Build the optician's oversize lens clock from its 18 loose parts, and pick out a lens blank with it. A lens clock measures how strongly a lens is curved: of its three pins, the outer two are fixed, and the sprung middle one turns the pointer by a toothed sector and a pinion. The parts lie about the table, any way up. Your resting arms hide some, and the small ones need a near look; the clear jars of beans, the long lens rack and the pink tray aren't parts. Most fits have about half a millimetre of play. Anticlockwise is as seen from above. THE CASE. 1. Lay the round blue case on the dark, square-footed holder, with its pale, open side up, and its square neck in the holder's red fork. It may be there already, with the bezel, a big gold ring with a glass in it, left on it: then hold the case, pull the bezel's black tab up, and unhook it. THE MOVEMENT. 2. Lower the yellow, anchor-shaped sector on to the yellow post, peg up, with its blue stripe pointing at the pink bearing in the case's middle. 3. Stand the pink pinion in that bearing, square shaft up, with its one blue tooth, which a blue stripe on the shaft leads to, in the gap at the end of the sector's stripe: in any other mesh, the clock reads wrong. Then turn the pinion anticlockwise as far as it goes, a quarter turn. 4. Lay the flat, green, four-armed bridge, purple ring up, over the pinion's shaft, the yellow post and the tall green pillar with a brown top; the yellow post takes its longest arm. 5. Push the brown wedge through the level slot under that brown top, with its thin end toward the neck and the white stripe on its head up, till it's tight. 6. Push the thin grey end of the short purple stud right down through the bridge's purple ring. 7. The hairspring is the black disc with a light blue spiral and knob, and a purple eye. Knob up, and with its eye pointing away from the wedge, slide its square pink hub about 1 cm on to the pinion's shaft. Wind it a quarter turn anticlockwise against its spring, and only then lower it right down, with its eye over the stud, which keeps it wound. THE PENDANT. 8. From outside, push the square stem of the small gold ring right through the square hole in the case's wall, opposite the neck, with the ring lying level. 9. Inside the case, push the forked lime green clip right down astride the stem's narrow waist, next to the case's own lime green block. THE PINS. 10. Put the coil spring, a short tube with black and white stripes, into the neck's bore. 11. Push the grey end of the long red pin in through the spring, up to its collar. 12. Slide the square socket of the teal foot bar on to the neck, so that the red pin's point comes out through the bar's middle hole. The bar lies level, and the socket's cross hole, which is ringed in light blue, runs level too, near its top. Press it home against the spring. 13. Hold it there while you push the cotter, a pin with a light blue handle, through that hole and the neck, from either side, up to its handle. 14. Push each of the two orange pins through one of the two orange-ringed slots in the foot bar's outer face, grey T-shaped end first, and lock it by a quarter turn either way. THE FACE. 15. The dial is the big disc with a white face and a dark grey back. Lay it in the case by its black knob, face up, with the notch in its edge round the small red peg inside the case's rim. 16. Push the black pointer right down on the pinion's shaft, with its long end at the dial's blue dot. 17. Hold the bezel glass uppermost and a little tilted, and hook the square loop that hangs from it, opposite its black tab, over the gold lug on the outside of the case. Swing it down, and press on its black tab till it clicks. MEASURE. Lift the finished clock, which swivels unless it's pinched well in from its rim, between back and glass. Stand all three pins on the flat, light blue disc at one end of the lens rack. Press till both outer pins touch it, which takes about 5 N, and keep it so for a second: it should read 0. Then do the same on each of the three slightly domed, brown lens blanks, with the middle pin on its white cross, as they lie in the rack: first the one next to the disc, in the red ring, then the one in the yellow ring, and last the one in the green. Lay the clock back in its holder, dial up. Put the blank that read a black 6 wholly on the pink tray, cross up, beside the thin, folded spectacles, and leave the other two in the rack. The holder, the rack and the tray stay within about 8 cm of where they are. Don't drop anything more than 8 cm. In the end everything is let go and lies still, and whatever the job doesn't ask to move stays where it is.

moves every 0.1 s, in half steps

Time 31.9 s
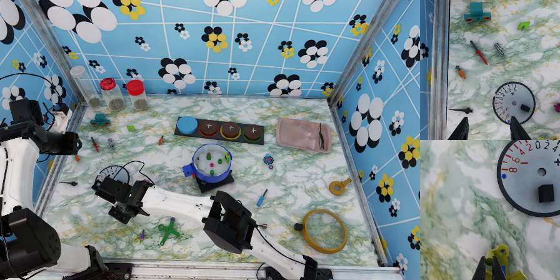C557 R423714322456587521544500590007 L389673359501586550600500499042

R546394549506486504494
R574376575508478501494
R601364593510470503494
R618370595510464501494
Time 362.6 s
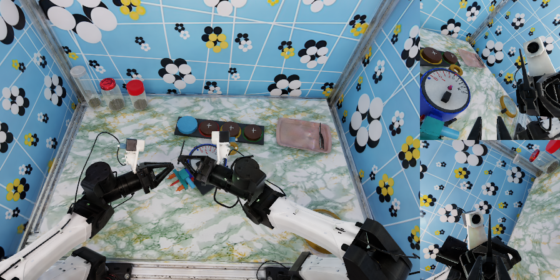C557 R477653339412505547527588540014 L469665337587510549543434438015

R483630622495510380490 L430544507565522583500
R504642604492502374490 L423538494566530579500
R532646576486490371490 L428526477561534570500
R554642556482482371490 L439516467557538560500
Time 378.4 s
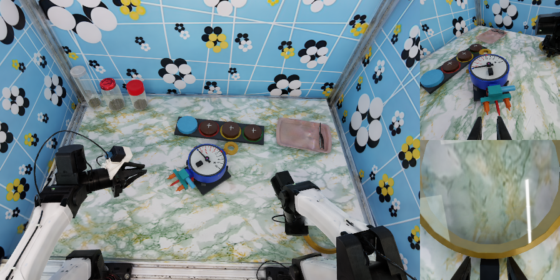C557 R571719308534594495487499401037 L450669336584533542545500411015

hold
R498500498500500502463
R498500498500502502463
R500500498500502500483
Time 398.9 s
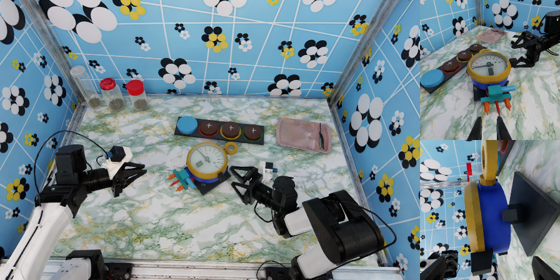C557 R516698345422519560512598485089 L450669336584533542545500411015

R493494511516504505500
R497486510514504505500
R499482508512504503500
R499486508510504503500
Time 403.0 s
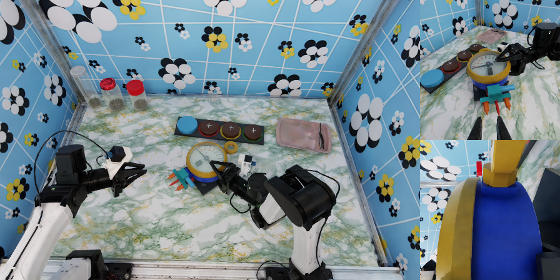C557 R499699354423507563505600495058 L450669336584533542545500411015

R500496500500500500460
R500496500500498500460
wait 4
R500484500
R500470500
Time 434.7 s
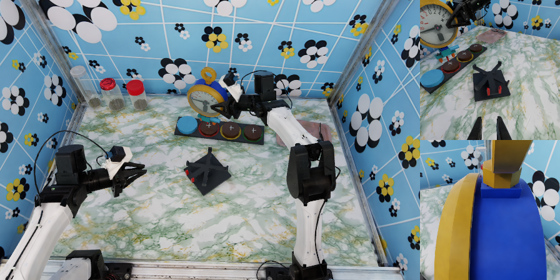C557 R501671405412532535537500593058 L450669336584533542545500411015

hold
R500506502
R500506502
R500508502
R500506502
R500506502
R502506502
R502508502
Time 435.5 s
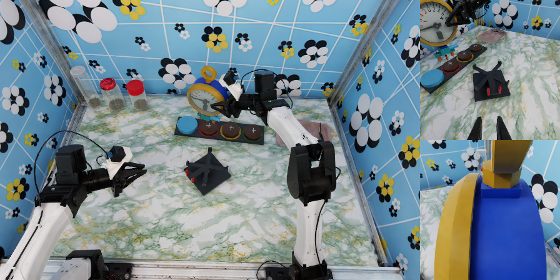C557 R501670406412532536537499593058 L450669336584533542545500411015

R502508500
R500508500
R520508496
R538508495
R561506489
R583504486498498498490
R589502479
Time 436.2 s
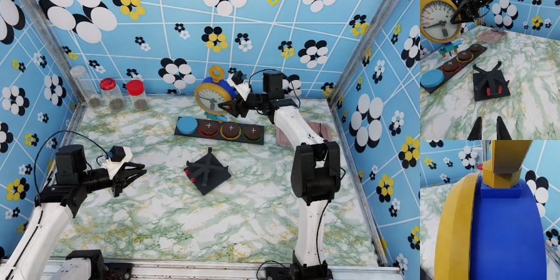C557 R510670407413532537539499592058 L450669336584533542545500411015

R576502474496494498490
R556502468496492498490
R537508465494490500490
R527508466494490500490
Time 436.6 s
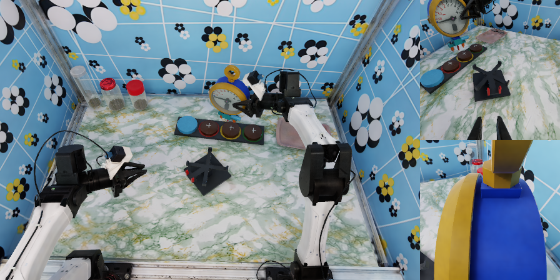C557 R521670407414534539540498591058 L450669336584533542545500411015

R520506468494490502490
R518504469494490502490
R520502472494492502490
R514506475496494504490
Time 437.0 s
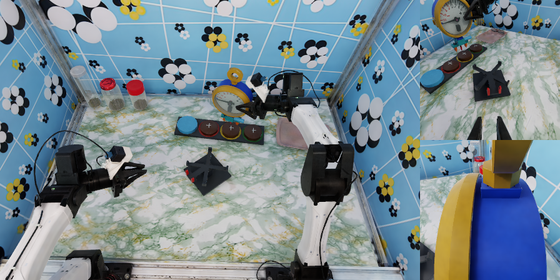C557 R524672405414535537539498592058 L450669336584533542545500411015

R508508477496494504490
R504512476496494504490
R500512478496492504490
R500510478496494504490
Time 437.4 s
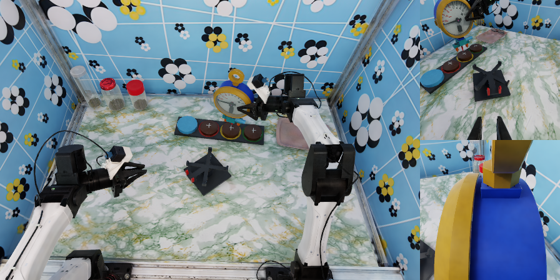C557 R525672405414535537539498592058 L450669336584533542545500411015

R500506480496494504490
R500506480494494506490
R500506480494494506490
R500506480494494504490
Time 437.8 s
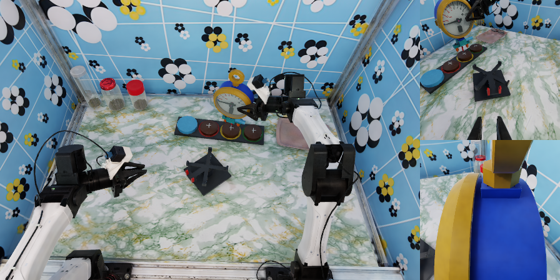C557 R525673404414535537538498592058 L450669336584533542545500411015

R501504482496494504490
R499500488
R499498490
R498500494
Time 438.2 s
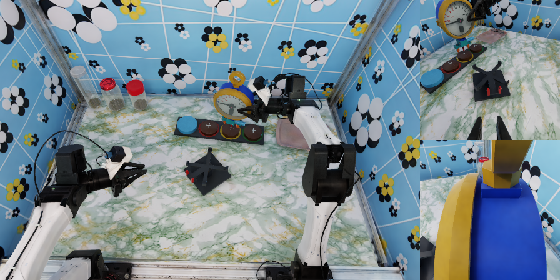C557 R525673403412533534536499593058 L450669336584533542545500411015

R500504496
R500506498
R500506498
R500504500
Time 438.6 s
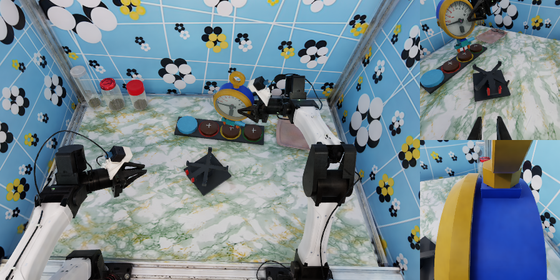C557 R525673402412533534536500593058 L450669336584533542545500411015

hold
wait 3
R498506506500502496490
R495512508499502492490
R495518508499502492490
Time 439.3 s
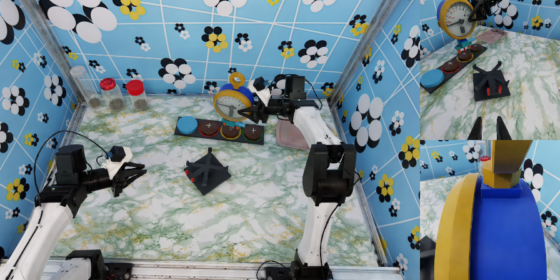C557 R525673402412534533536501593058 L450669336584533542545500411015

R497524510500502494490
R499520514502504494490
R499526514502504494490
R499532514502504494490
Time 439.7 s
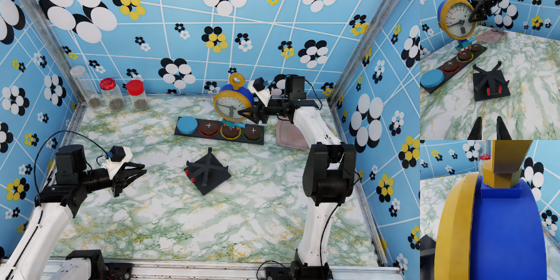C557 R525674402412534533536501593058 L450669336584533542545500411015

R499534514502502494490
R499538512
R497542512
R499542512
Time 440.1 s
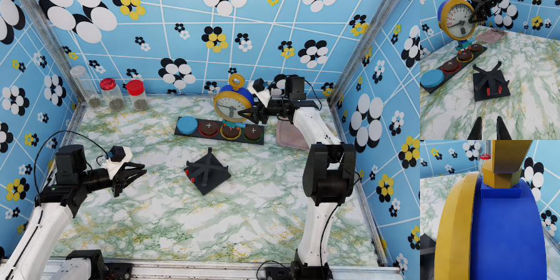C557 R525675401412535533535500594058 L450669336584533542545500411015

R497540512
R497536514
R499534514
R497536514
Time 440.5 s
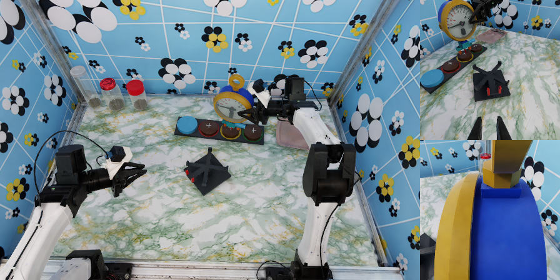C557 R525675402412535533535499594058 L450669336584533542545500411015

R497536514
R497534512
R497534508
R498532506494502498490
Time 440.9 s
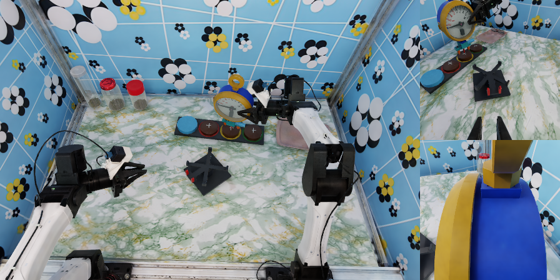C557 R525675403413534534535497593058 L450669336584533542545500411015

R498530504494502498490
R500528502492504497490
R502528500490504497490
R502526498490504497490
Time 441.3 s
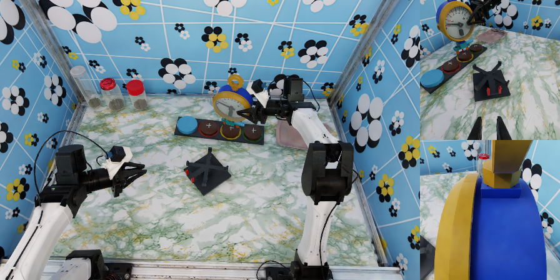C557 R524676404412534535535495593058 L450669336584533542545500411015

R504524498490504497490
R504520496490504499490
R504512496492502499490
R504510496492502499490
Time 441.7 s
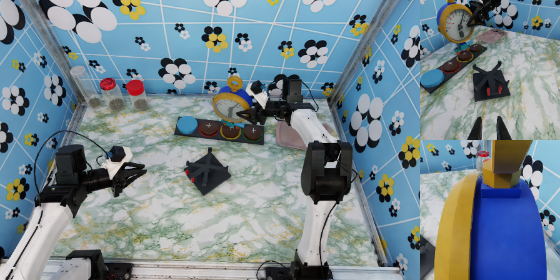C557 R524678404413534535536496593058 L450669336584533542545500411015

R504510496492502499490
R504510496492502499490
R504510496494502498490
R504508498494502498490
R504508498494502498490
R504508496494502498490
R504508496
R504506496
R504508496
R502506496
R502506496
R502506496
R502506498
R502506498
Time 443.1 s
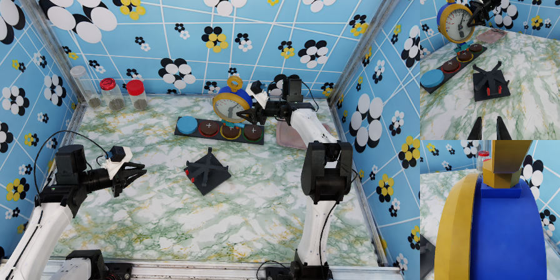C557 R524678404413535534536497593058 L450669336584533542545500411015

R502510496
R502514496
R500514496
R500514496
R502514496
R502514496
R502514496
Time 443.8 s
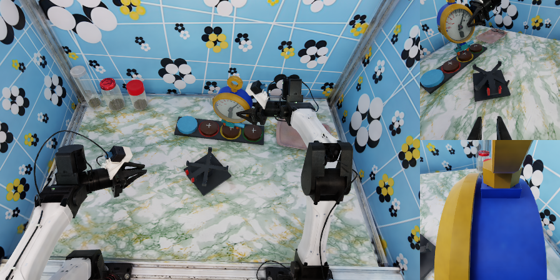C557 R524678403413535534536497593058 L450669336584533542545500411015

R500514496
R500514498
R500512498
R502512498
R502512498
R502512498
R500512498
R500512498
R500512498
R502512498
R502512500
R502512498
R500512498
R500512498
R500512498
R502512500
R502512500
R502512500
R502498500
R500484498
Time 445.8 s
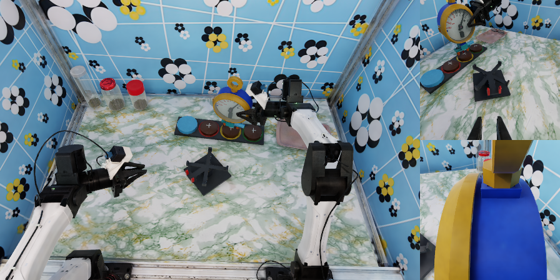C557 R524678403413535535536496593058 L450669336584533542545500411015

R500466498
R500450500
R500444500
R498440502504498504490
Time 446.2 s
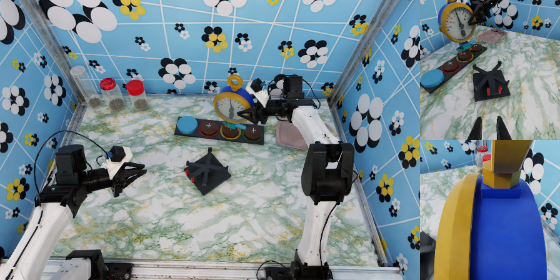C557 R525677402415540534538503593058 L450669336584533542545500411015

R496444504510496505490
R495446508514496505490
R493446511519496507490
R493446513521494506490
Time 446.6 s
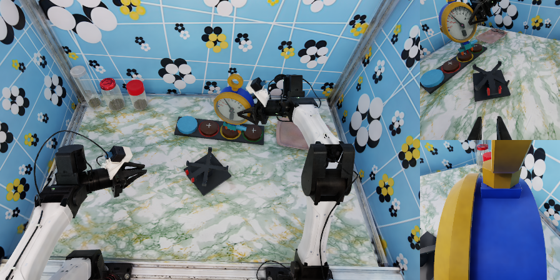C557 R525676401415541533538506592058 L450669336584533542545500411015

R495446512521494506490
R495446512523494506490
R493446515523494506490
R493448515525494506490
